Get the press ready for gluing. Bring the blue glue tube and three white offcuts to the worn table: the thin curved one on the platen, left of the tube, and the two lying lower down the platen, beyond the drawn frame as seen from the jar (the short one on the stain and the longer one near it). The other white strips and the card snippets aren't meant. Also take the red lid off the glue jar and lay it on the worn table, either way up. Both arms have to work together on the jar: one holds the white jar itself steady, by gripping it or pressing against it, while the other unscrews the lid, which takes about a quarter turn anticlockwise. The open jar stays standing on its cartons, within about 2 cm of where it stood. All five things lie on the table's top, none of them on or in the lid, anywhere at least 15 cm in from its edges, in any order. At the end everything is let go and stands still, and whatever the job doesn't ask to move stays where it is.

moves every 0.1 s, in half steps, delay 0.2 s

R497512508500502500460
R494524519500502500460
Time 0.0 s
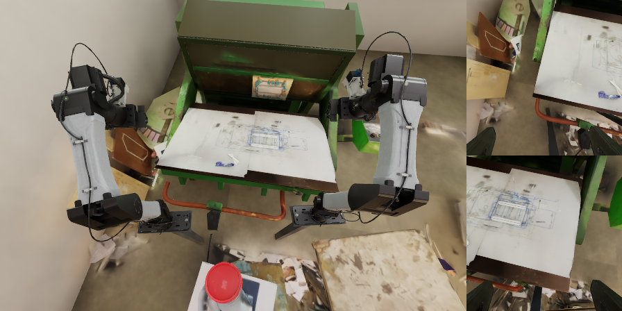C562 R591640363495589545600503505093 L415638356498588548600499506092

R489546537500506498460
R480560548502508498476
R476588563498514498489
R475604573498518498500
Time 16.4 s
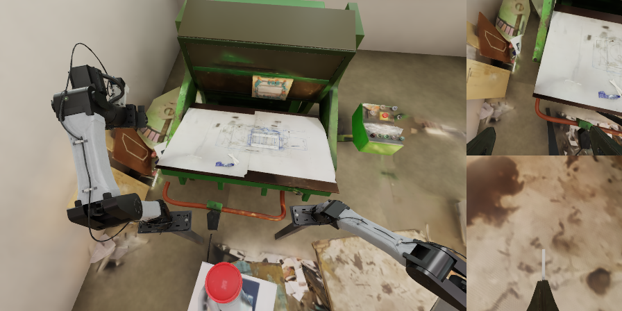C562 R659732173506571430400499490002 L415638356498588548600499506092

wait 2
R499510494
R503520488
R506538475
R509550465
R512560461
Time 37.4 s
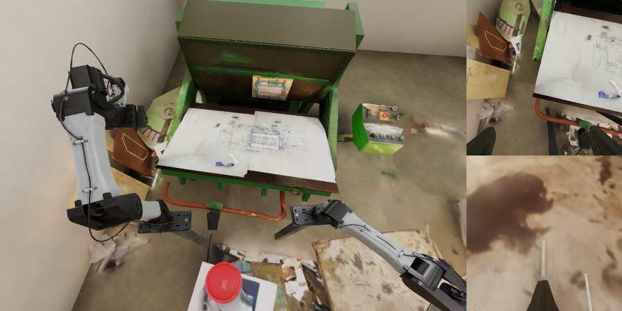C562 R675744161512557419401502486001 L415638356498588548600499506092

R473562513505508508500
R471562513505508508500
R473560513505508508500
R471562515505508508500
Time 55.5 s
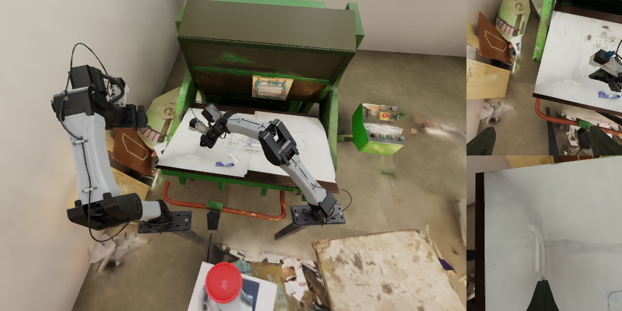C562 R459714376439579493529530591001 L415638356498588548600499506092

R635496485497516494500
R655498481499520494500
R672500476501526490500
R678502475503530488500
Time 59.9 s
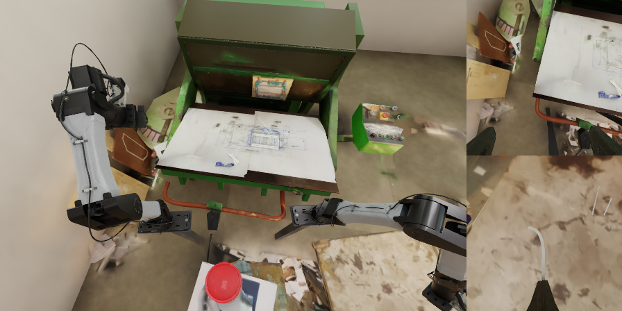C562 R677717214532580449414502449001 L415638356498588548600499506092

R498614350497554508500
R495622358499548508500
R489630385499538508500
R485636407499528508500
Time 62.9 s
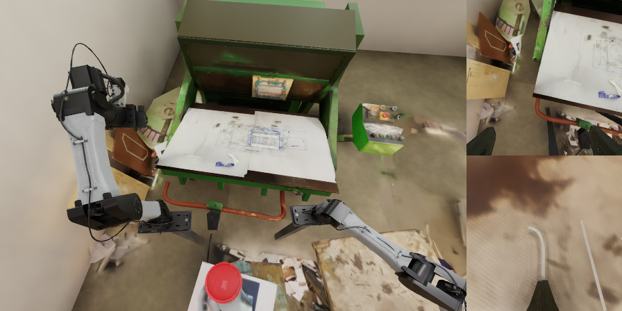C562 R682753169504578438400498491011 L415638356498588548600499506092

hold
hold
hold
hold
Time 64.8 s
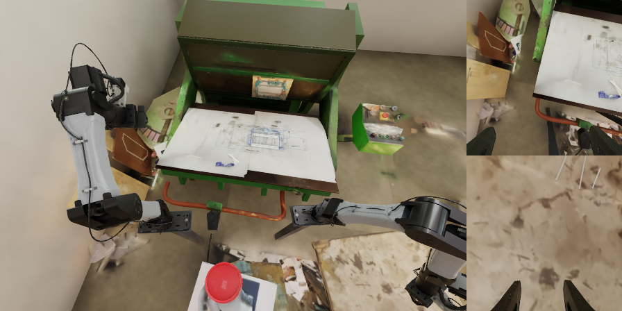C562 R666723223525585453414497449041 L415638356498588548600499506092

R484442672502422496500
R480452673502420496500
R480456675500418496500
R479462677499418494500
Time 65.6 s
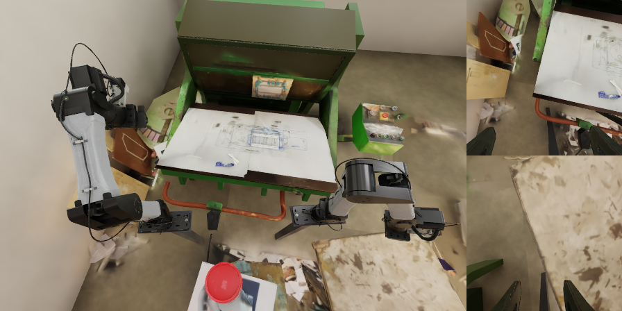C562 R656712281547588490480500402041 L415638356498588548600499506092

R456478667501426492500
R447480666501426494500
R441482664501426494500
R426484654501426494500
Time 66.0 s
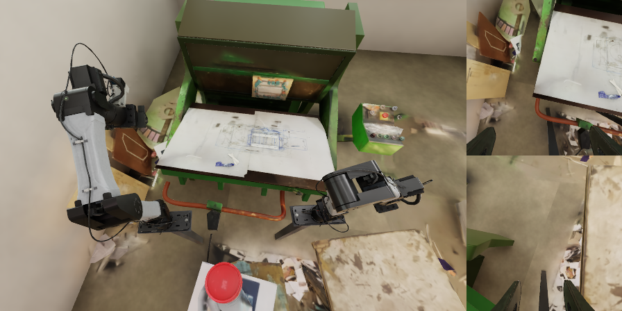C562 R649710310547587512525500403041 L415638356498588548600499506092

R416482649503426494500
R400482636506426495500
R388482627506424495500
R380480608506422499500
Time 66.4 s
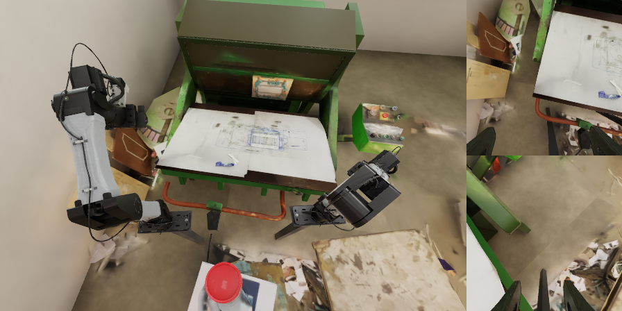C562 R635710335537588531564500423041 L415638356498588548600499506092

R374480594504420502500
R373474576505418506500
R372468568507416507500
R373464556507414507500
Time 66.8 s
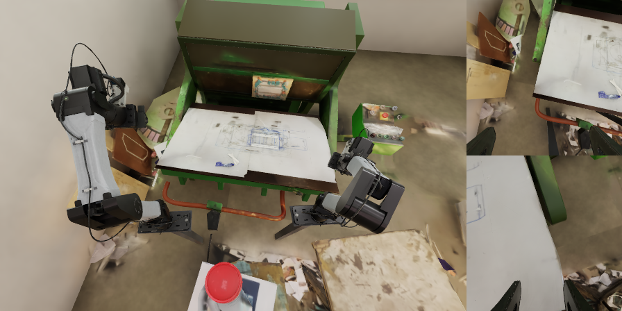C562 R613711350517589542591503458041 L415638356498588548600499506092

R370462550507410509500
R369460543507410511500
R367458537507410511500
R364456531505408512500
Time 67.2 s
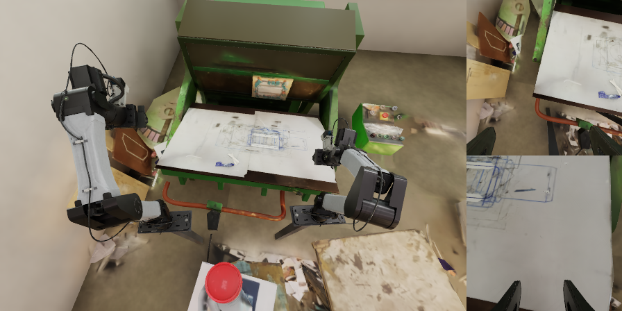C562 R593709356491591540600509501041 L415638356498588548600499506092

R364456527503408514500
R360458525503408514500
R355462522503410514500
R347468519501410514500
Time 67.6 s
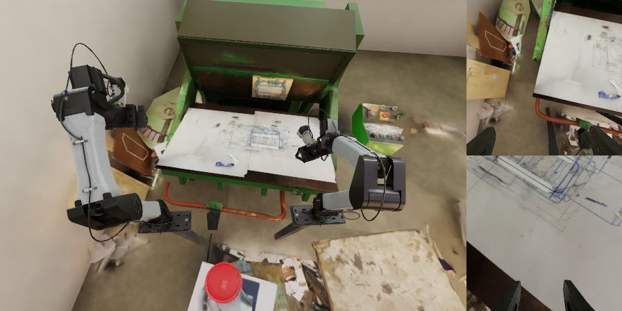C562 R572706358468591525587518546041 L415638356498588548600499506092

R341472517502410516500
R329480516499414514500
R321484515499416514500
R318490513501428514500
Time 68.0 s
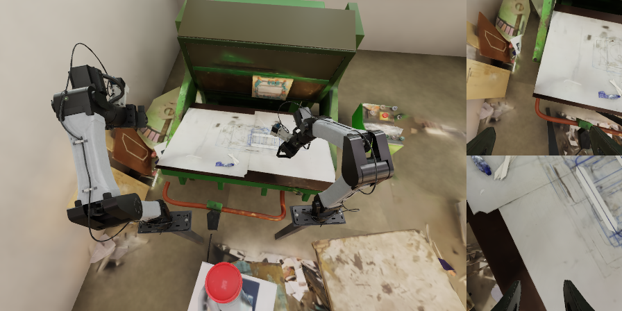C562 R548705360457590499555528579041 L415638356498588548600499506092

R324492513503438514500
R346494507503454512500
R364496507505466510500
R398492504505478508500
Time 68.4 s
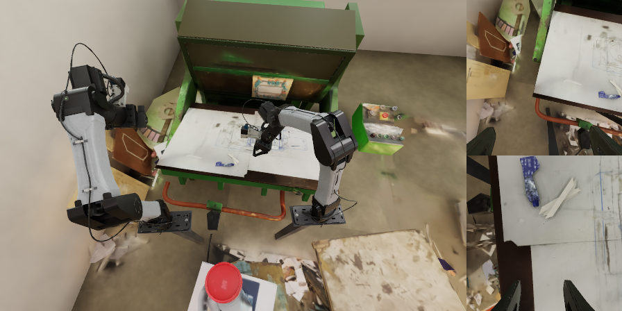C562 R520707362458588479521532592041 L415638356498588548600499506092

R420490504505486508500
R450486503503492506500
R470484503503496506500
R480484500503498506500
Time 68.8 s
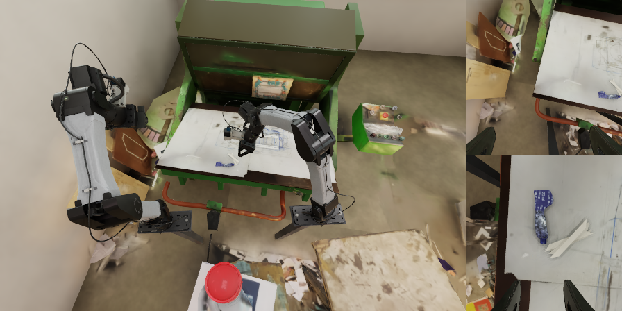C562 R505709362460588474508532595041 L415638356498588548600499506092

R482482500503498506500
R484484498
R482482498501498506500
R484484500
R486488499
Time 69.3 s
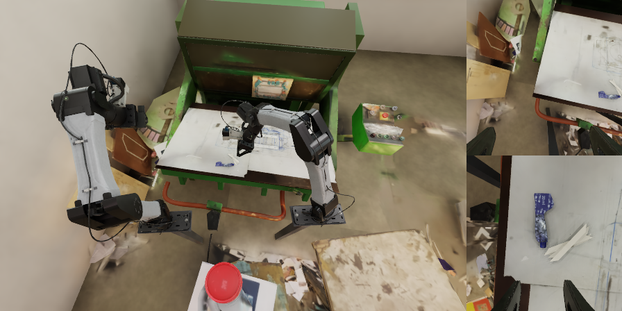C562 R504709363459588474507532595041 L415638356498588548600499506092

R494492499
R498496500
hold
hold
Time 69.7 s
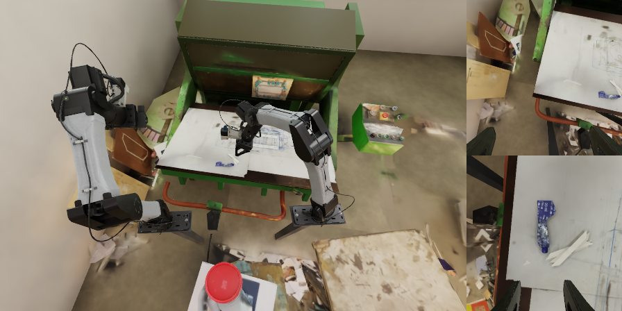C562 R502707362458587474506532595041 L415638356498588548600499506092

hold
R494506499
R486514497
R475534490
R465552487
R464576479
R467588473495500494500
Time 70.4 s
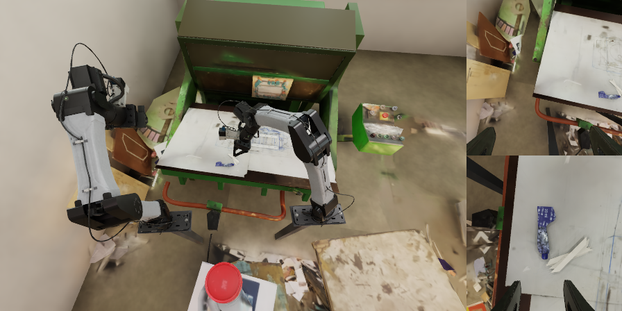C562 R499708362456586475505530595041 L415638356498588548600499506092

R481586472493502493500
R495582468493502491500
R508570473493504491500
R512560477495502490500
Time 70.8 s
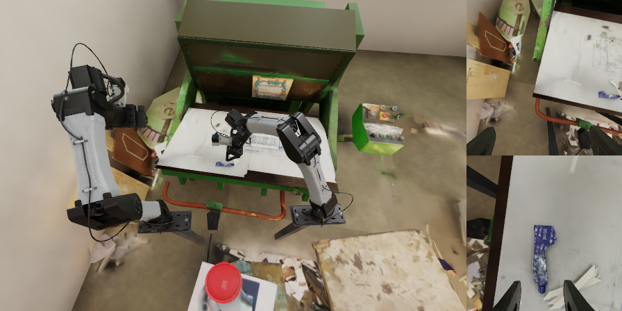C562 R491718360455586476503529596041 L415638356498588548600499506092

R514554481495502490500
R514554481495502490500
R518548482495502490500
R521540484495502490500
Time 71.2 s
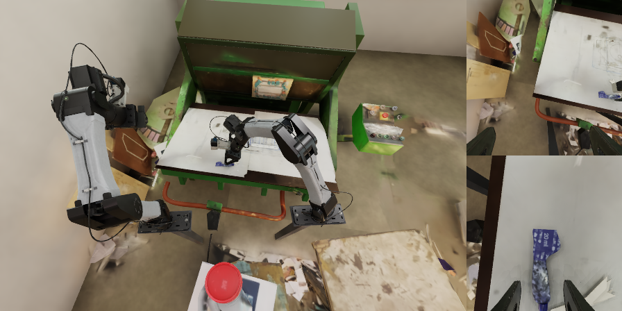C562 R489723359455586475504530595041 L415638356498588548600499506092

R519534486497500492500
R519530488497500492500
R519530488497500492500
R519530486497500492500
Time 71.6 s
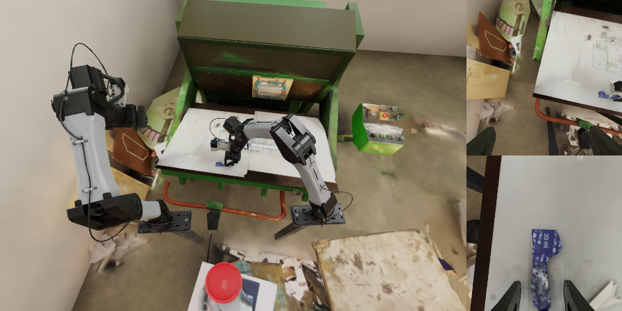C562 R489725358455586475505530595041 L415638356498588548600499506092

R517526490499500492500
R512516495
R504508500
hold
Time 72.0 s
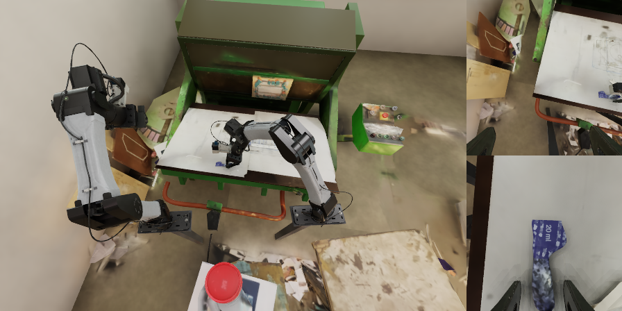C562 R491728356458587474506532595041 L415638356498588548600499506092

hold
hold
R500500500500500500460
R500500500500500500460
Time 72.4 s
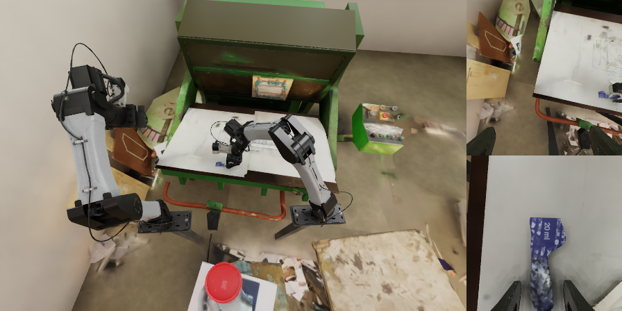C562 R491728357459587474506531595041 L415638356498588548600499506092

R500500500500500502483
R500500498498500502484
R500500498498500500484
R500498498498500500484
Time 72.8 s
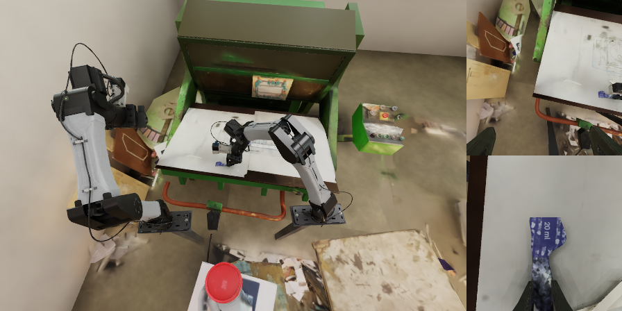C562 R491728357458587475506530595017 L415638356498588548600499506092

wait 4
R500488502
R501480506
R501460512
R502442520
R504418526505500506490
R503396534509500509490
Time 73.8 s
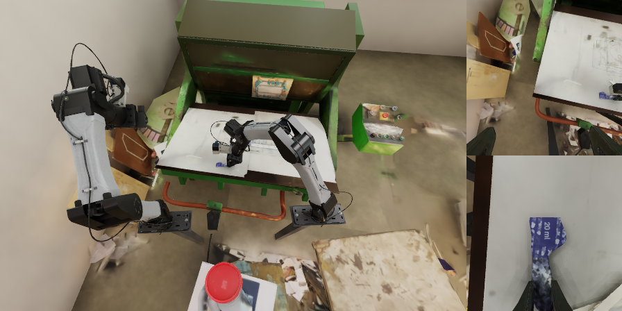C562 R492727355461587471507534594017 L415638356498588548600499506092

R500384542515500513490
R493374549520500518490
R490386545520498518490
R492402539518498516490
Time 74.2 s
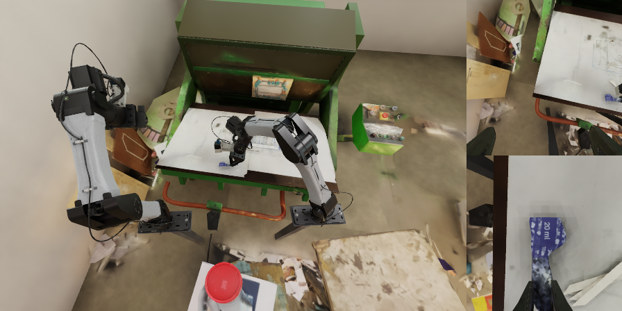C562 R496721354464587467509538592017 L415638356498588548600499506092

R491426533515498515490
R489438529515500515490
R487440529515500513490
R489442527515500513490
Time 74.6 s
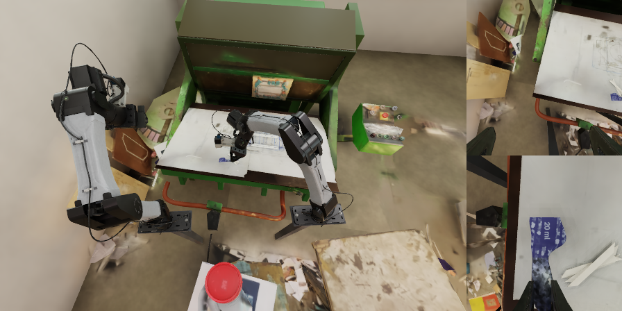C562 R497714356463587468507537593017 L415638356498588548600499506092

R487440529515500513490
R489442529515500513490
R488448525513500513490
R494466517509500507490
R499490506
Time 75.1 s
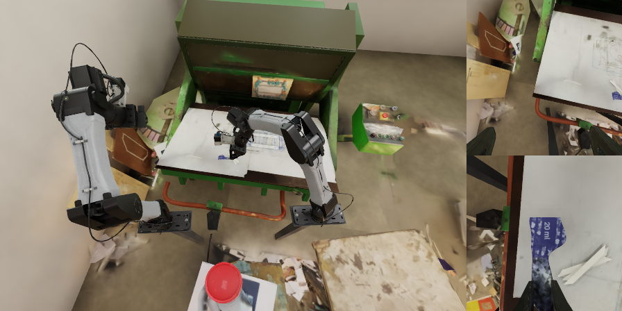C562 R496710358460587472506533594017 L415638356498588548600499506092

hold
R502506498
R502506498
R502506500
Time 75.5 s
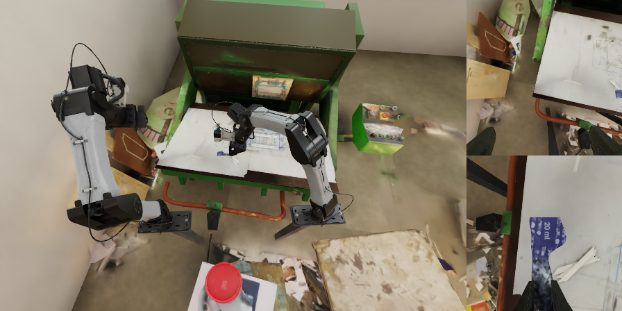C562 R495706360458587474505531595017 L415638356498588548600499506092

R502506498
R502506498
R502506498
R502506500
R502506498
R502506500
R518502498498504500490
R534500499498506500490
R568494498498512498490
R588480498502516502490
R617468501506526503490
R637468501508534503490
